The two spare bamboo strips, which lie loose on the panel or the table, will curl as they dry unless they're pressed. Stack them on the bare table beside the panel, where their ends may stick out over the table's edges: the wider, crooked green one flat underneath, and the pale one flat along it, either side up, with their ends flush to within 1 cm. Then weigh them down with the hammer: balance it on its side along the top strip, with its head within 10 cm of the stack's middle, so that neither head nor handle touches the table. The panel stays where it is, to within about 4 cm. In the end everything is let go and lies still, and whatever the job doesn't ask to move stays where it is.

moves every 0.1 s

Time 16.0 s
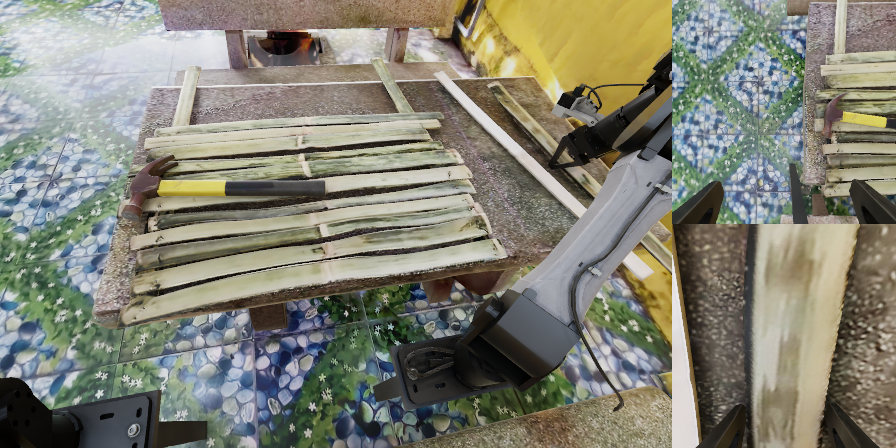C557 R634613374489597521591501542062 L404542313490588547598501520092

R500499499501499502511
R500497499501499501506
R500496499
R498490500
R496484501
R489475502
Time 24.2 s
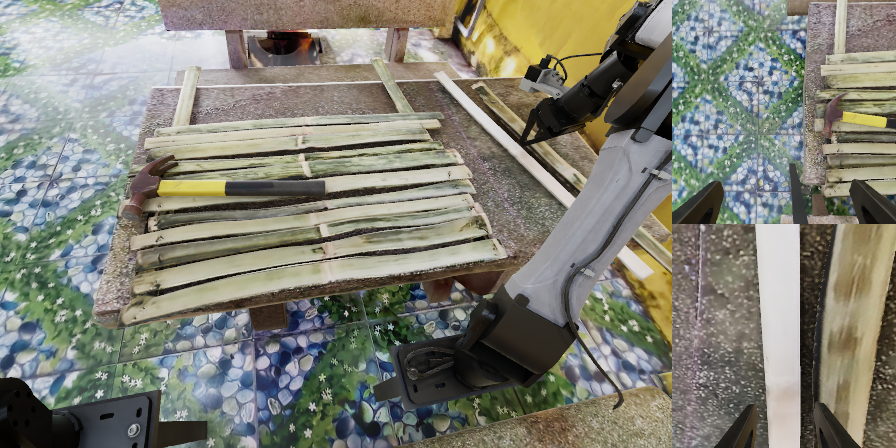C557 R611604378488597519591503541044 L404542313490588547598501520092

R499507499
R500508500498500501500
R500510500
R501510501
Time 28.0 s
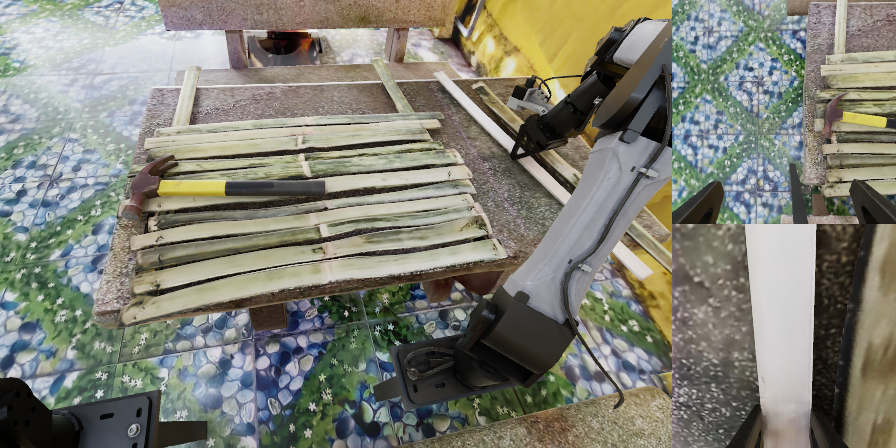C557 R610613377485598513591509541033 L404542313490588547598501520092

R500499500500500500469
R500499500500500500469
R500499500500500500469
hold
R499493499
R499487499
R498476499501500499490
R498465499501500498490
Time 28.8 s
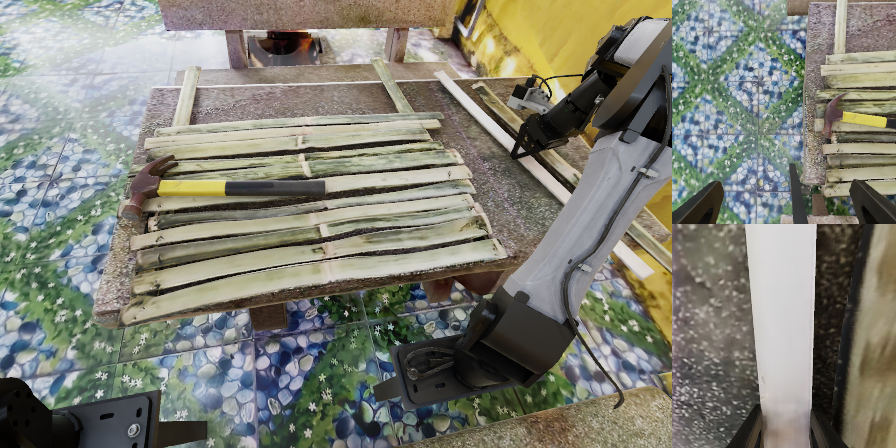C557 R610613377485598513591509541033 L404542313490588547598501520092

R504458496502500497490
R510453494503500496490
R521459488503500495490
R530464484503500495490
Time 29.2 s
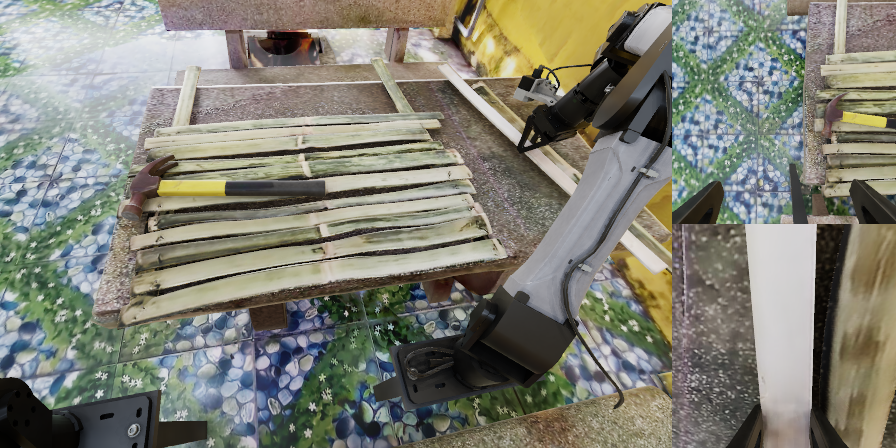C557 R612608377486598513591507541033 L404542313490588547598501520092

R537471482504500495490
R539476482504499495490
R527480487503498496490
R520484490502497497490
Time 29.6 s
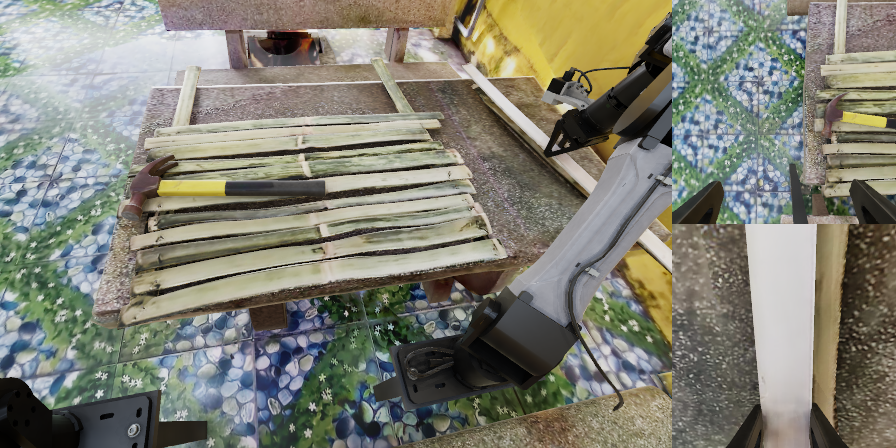C557 R624605373490598516593503538033 L404542313490588547598501520092

R516489491501496498490
R515494491500496499490
R510496492500497500490
R511498490
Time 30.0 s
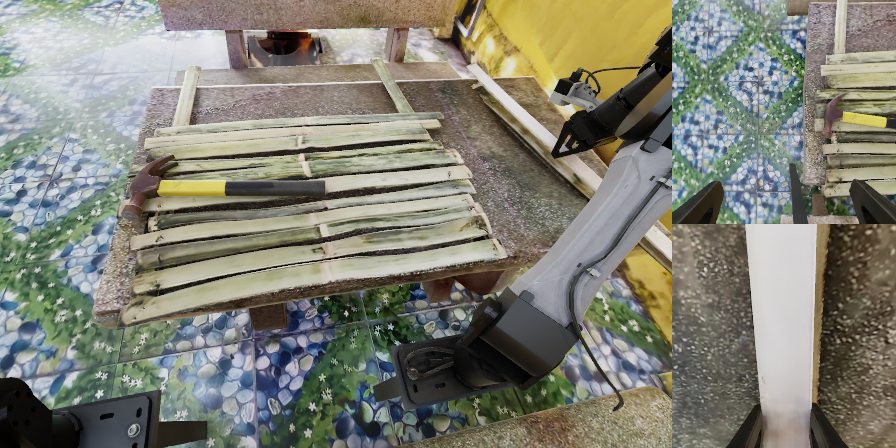C557 R627605372491598516592502539033 L404542313490588547598501520092

R510496491
R510496492
R510497494
R510496494
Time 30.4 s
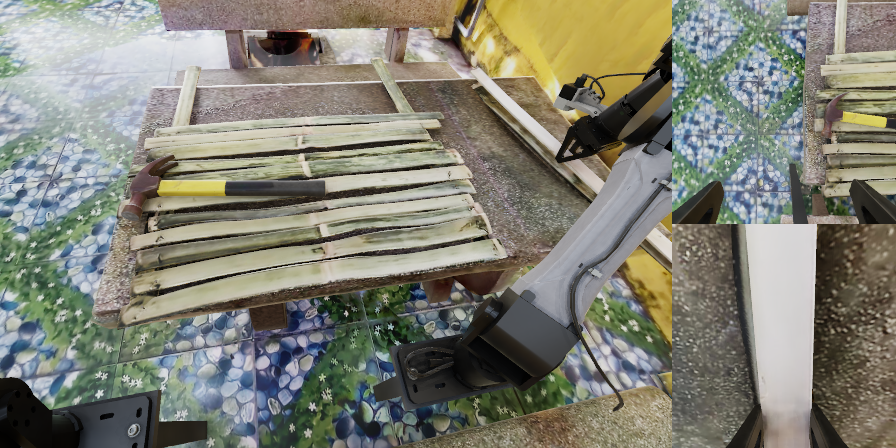C557 R630607371491598516592502539033 L404542313490588547598501520092

R509495493
R507493493
R505492494
R503492496
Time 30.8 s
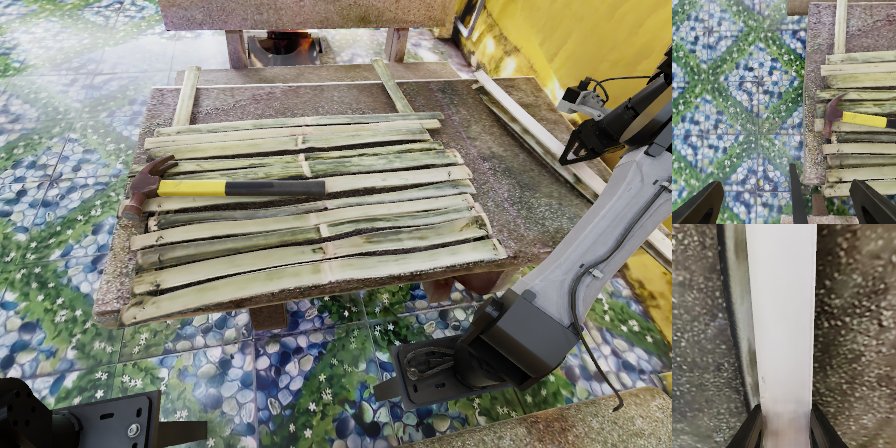C557 R632608370491598516592502539033 L404542313490588547598501520092

R502492496
R501492496
R501491496
R501492496
R501492496
R501491496
R501491496
R501492496
R501492496
R501492496
R501491496
R501491496
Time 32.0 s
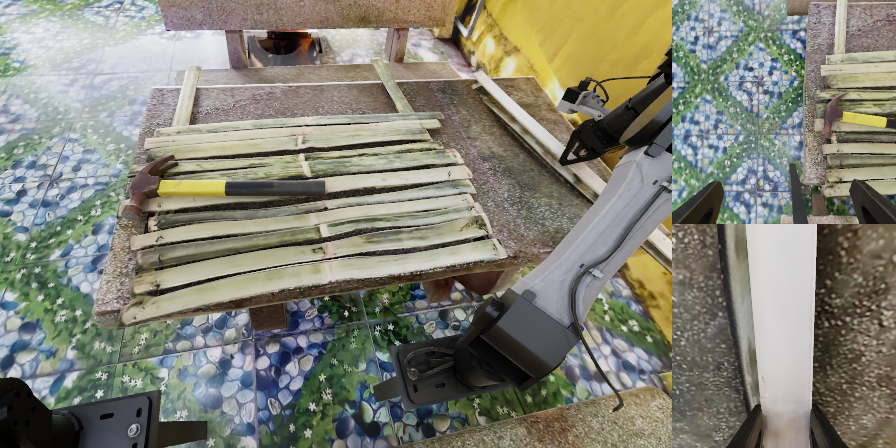C557 R632607370491598516592502540033 L404542313490588547598501520092

R501492497
R501493497
R501493498
R501493498
R501493498
R501493498
R501493497
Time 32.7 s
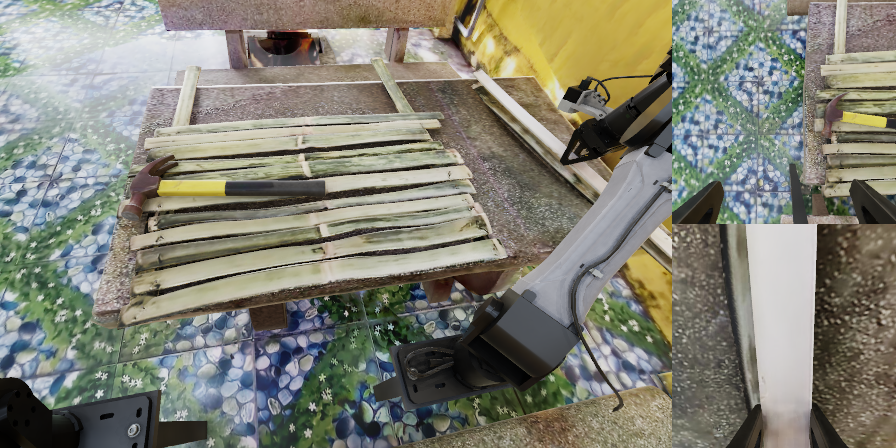C557 R632607370491598516592502540033 L404542313490588547598501520092

R501494498
R500495498
R500495498
R500495499
R499497498
R498498497
R497499496
R497501495502499501490
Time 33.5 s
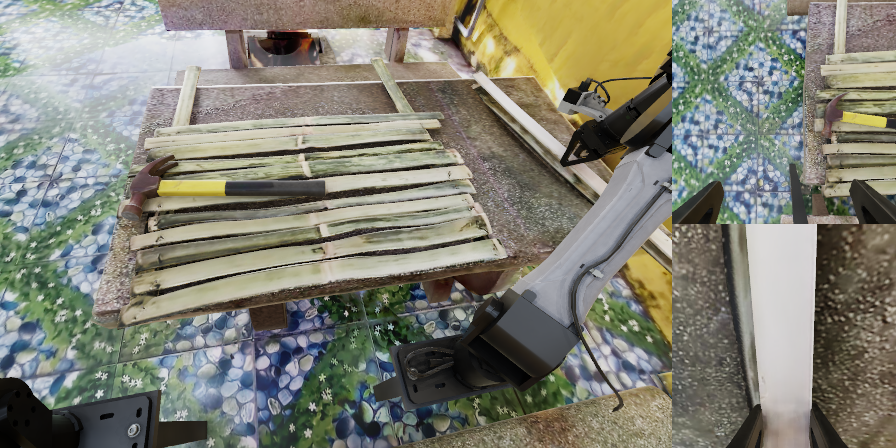C557 R631608368489598514591504540033 L404542313490588547598501520092

R498498497
R501492501504499498490
R502491502504500498490
R502490502504500498490
R502490502504500498490
R502491502504500498490
R502490502504500498490
R502490502504500498490
R502490502504500498490
R502491502504500498490
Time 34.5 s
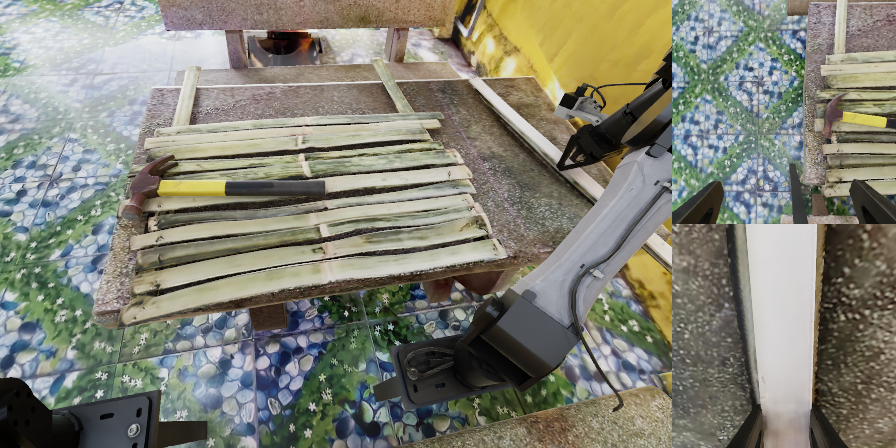C557 R631609368489598514591505541033 L404542313490588547598501520092

R502490502504500498490
R502491502504500498490
R502491502504500498490
R502490501504500499490
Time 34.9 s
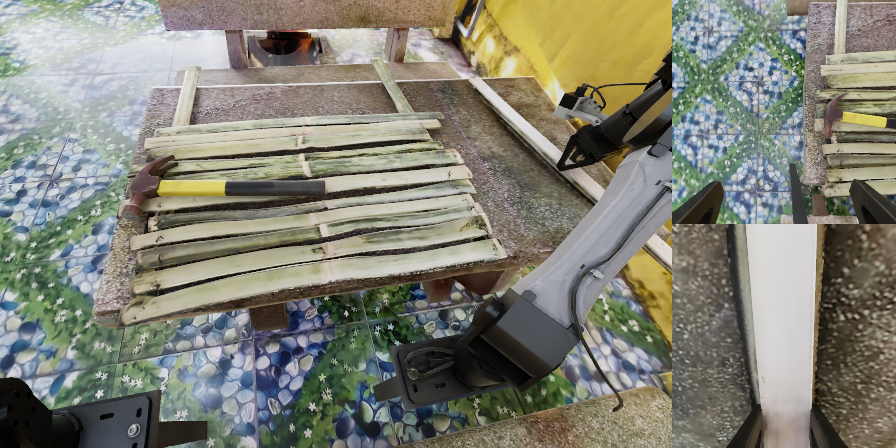C557 R631609368489598514591504541033 L404542313490588547598501520092

R502490502504500499490
R502491502503500499490
R502491502503500499490
R502490502503500499490
R502490502503500499490
R502490502503500499490
R502490502503500499490
R502490502503500499490
R502491502503500499490
R502491502503500499490
R501491502503499499490
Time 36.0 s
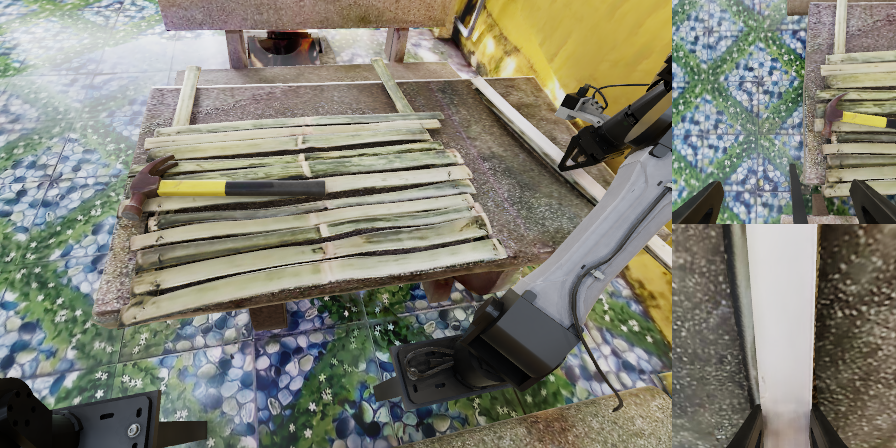C557 R632609367489598515592504540033 L404542313490588547598501520092

R499493503503499499490
R499495503
R498497503502499500490
R498499503
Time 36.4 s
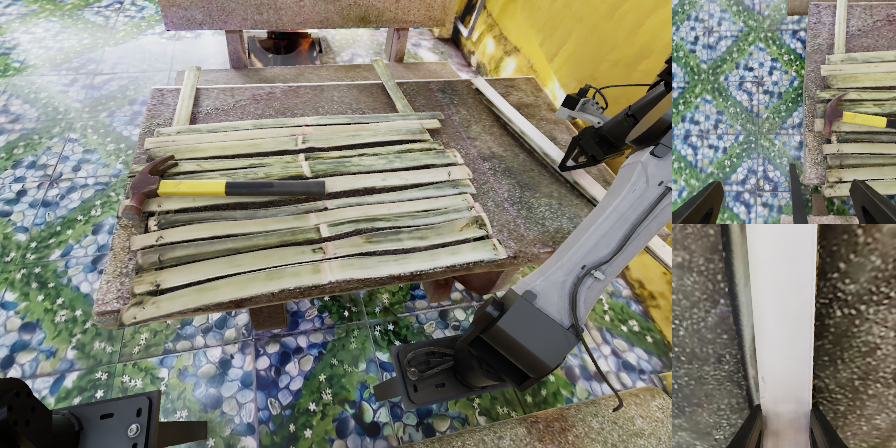C557 R632609367489598515591504540033 L404542313490588547598501520092

R498501502
R497503502500499501490
R497505502
R500500500500500500490
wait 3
R498499501
R497499503
R495499504
R494499505
R495499504
R496499503
R497499503
R497499503
R497499503
R497499503
R497499503
R497499503
R496499503
R497499503
R497499503
R497499503
R497499503
R497499503
R497499503
R496499503
R497499503
R497499503
R497499503
R497499503
R497499503
R497499503
R497499503
R497499503
R497499503
R498499501500499500514
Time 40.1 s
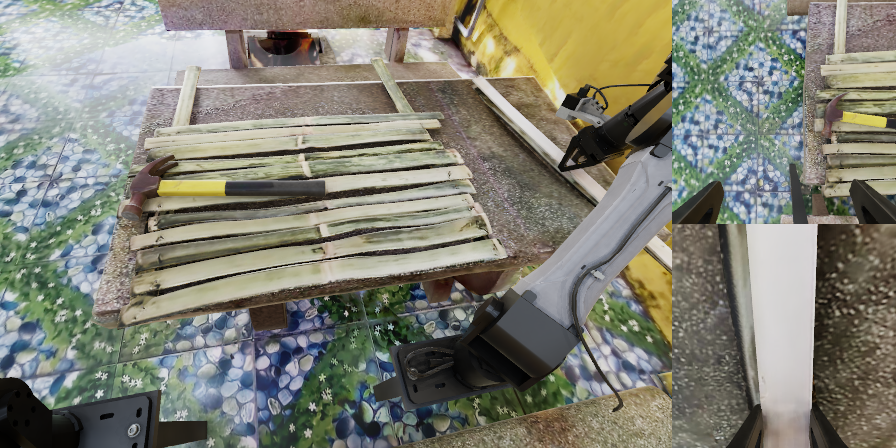C557 R632609367489598515592504539033 L404542313490588547598501520092

R499499500
hold
R501498499500499500491
R503498498
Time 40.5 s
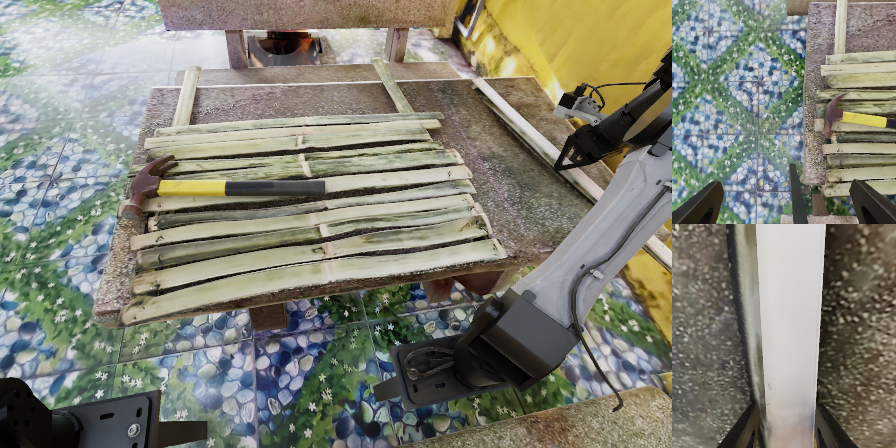C557 R631609368489598515591504540039 L404542313490588547598501520092

R503498497500500500504
R503498497500500500521
R502499497500500500517
R503490497502500498508
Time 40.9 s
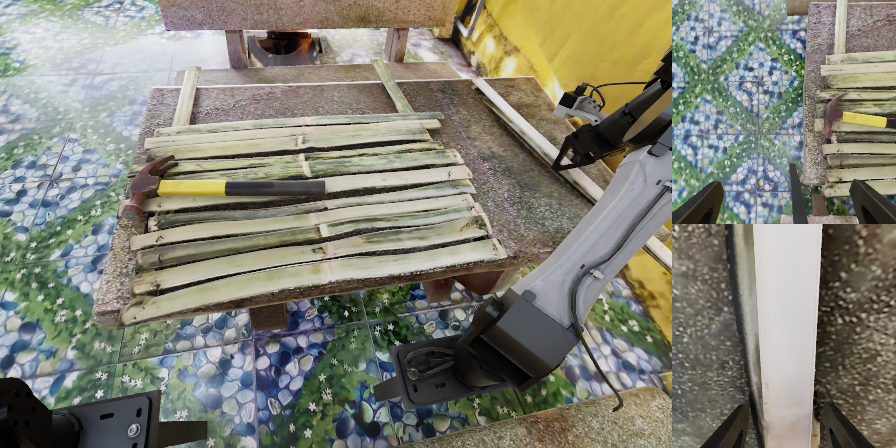C557 R631609368490598515591503540057 L404542313490588547598501520092

R504481498503500497500
R505466499506500495505
R506453500508500493500
R494448498509498492500
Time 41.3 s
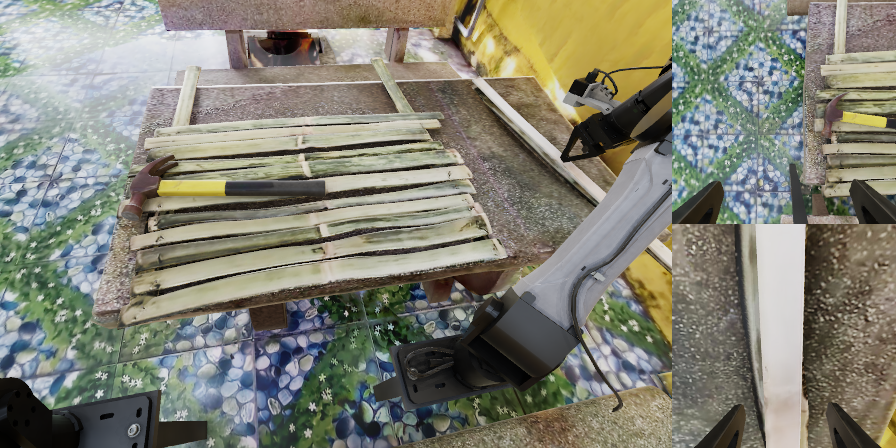C557 R631600369494598521591497540062 L404542313490588547598501520092

R482450495508496493500
R468467492504493496500
R462483493501491498500
R461497492499491500500
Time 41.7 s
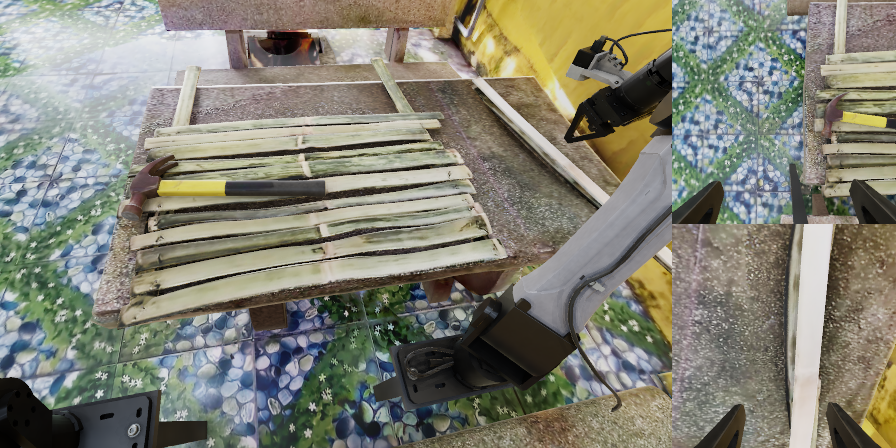C557 R620588367496597524588492546062 L404542313490588547598501520092

R473504492499493500500
R475501492500493499500
R473497492501492498500
R465494492501491499500
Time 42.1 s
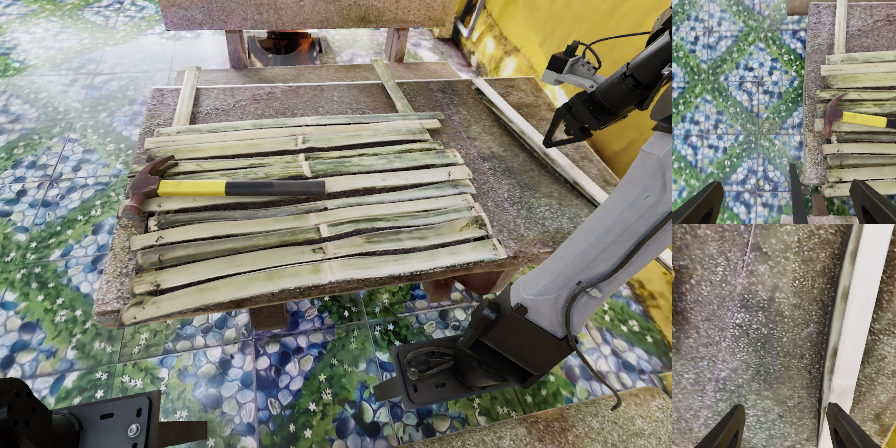C557 R608589364492597521585495552062 L404542313490588547598501520092

R473494495501492498500
R473495494501492498500
R471499492500492499500
R464500489498491500500
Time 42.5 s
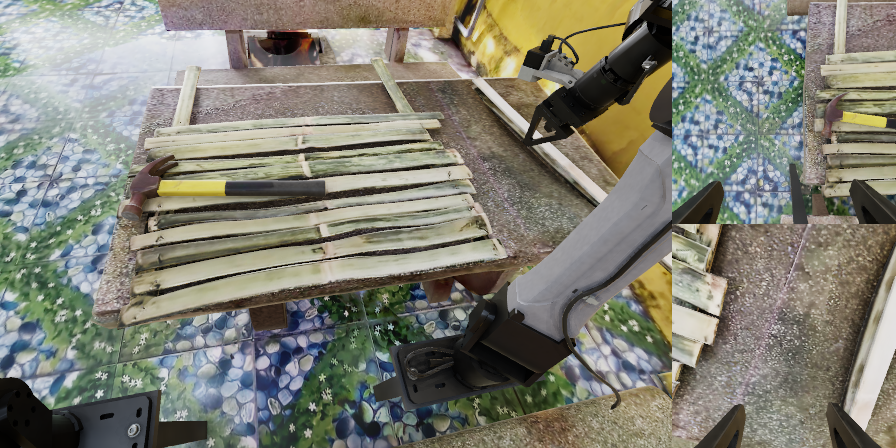C557 R597587362490597520580496559062 L404542313490588547598501520092

R473499492499493499500
R473498492499493499500
R471499489499494500500
R464500487498493500500
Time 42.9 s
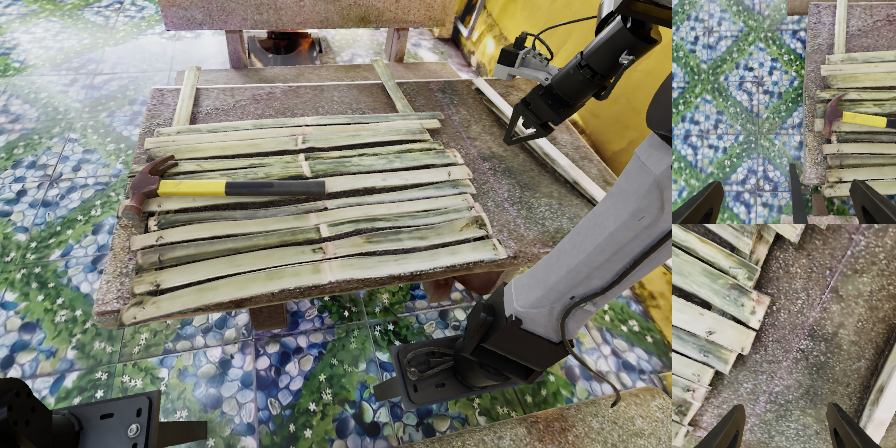C557 R585586361488598519574496567062 L404542313490588547598501520092

R472500489498495500500
R472499490498495500500
R471500489498495500500
R463501486497494500500
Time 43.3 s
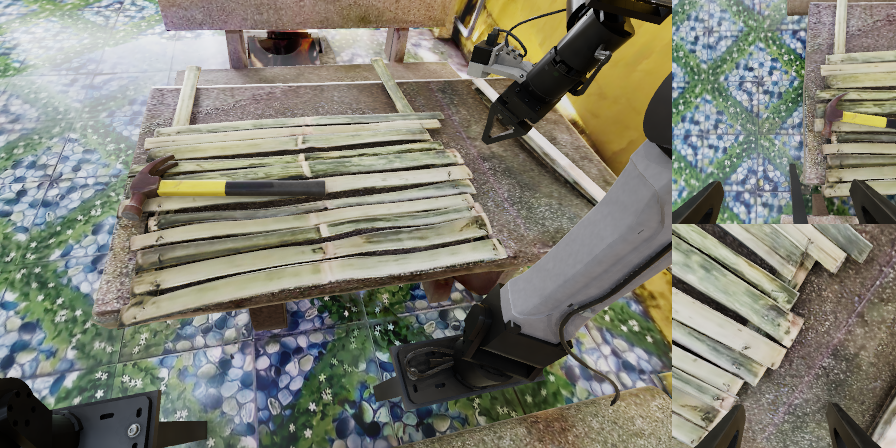C557 R573584359486597517568497573062 L404542313490588547598501520092

R471501488497495500500
R473501488497496500500
R472502486496496500500
R465503483495495500500
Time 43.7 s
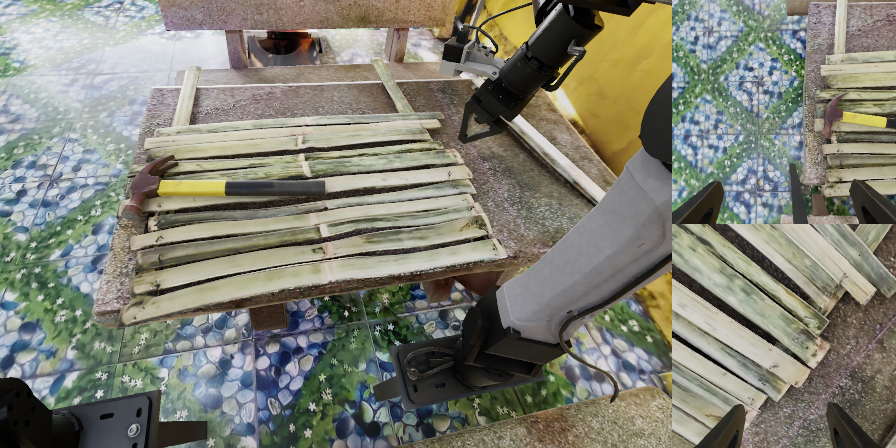C557 R562583358484597516562497578062 L404542313490588547598501520092

R471502484496496500500
R473503483495496500500
R472503483494496500500
R466504482494495500500
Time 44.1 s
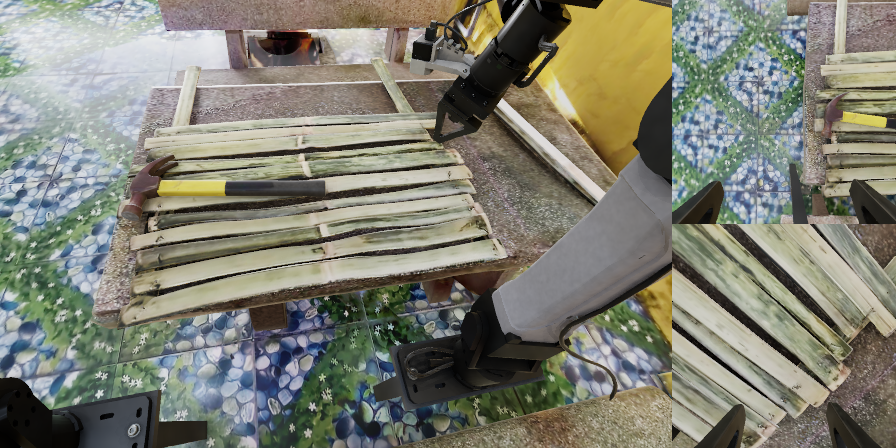C557 R550582356482597514556498583062 L404542313490588547598501520092

R473504482494496500500
R474504482495497499500
R473504482495496499500
R466504482496495499500
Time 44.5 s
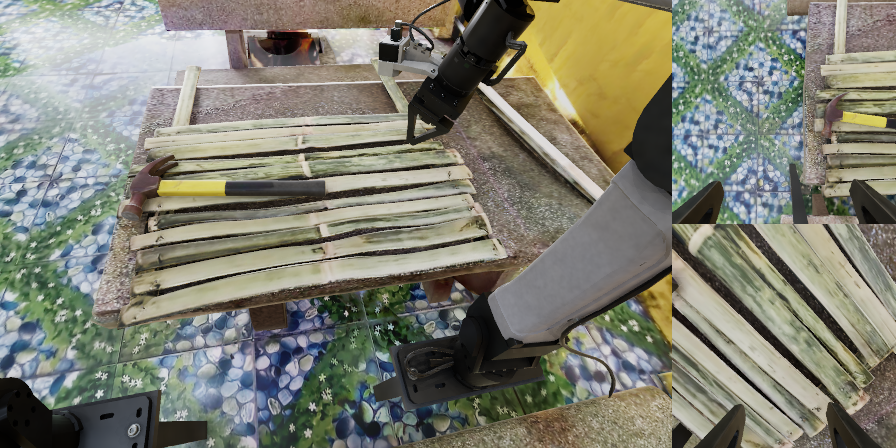C557 R537582353480597511549500587062 L404542313490588547598501520092

R474505484496496499500
R476505485496497498500
R475505486497497498500
R469505486497495498500
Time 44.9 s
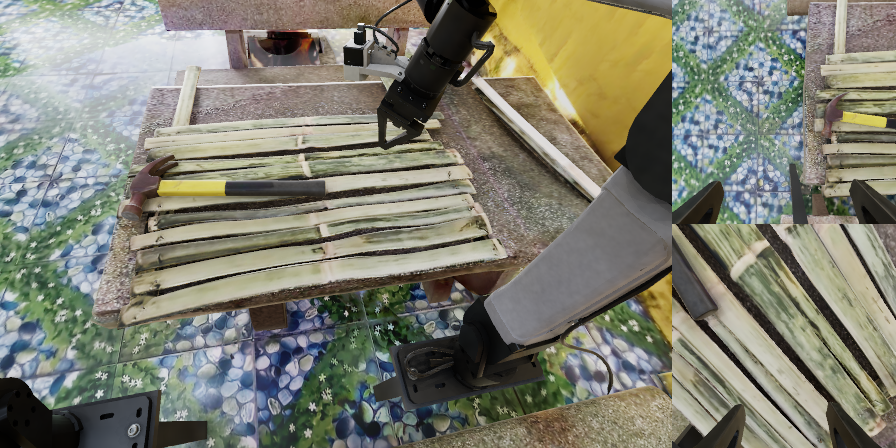C557 R525582349479597508542501591062 L404542313490588547598501520092

R476504489498496498500
R477505492498497497500
R475505495499497497500
R467505495499495497500
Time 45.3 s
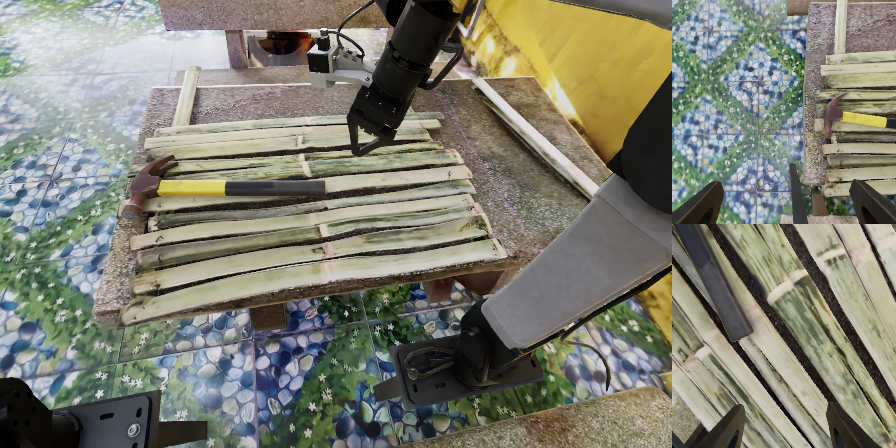C557 R514582344478597506535502594062 L404542313490588547598501520092

R474506499500496497500
R475508502499497497500
R474510502500497497500
R466509502500495497500
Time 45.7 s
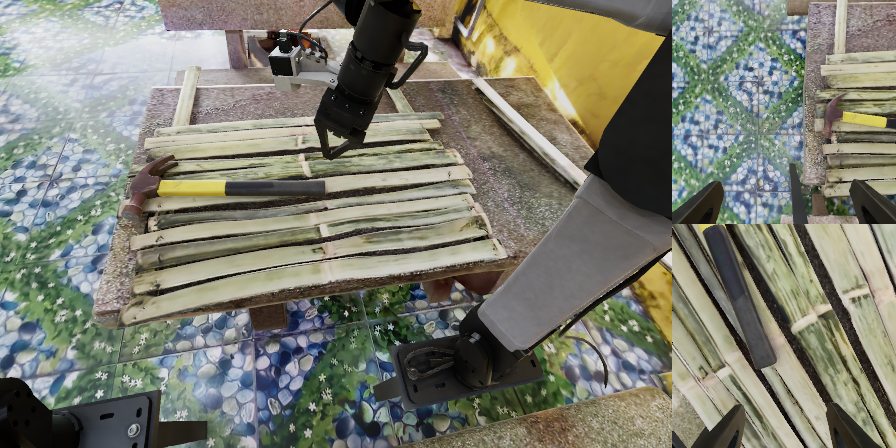C557 R503582341477597503527503596062 L404542313490588547598501520092

R473509501500496496500
R473509503500497496500
R472510503500497496500
R466510502501495496500
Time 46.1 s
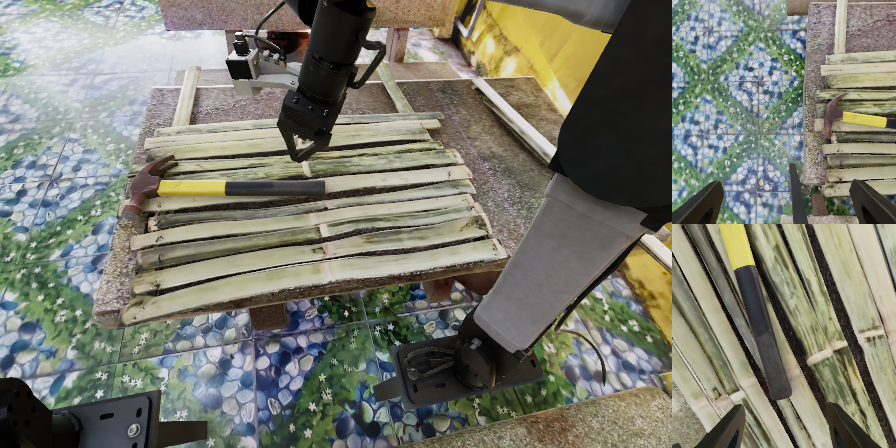C557 R491582339476597502520503598062 L404542313490588547598501520092

R474511502500496496500
R475511502500496496500
R472511503500496496500
R466511501500495496500
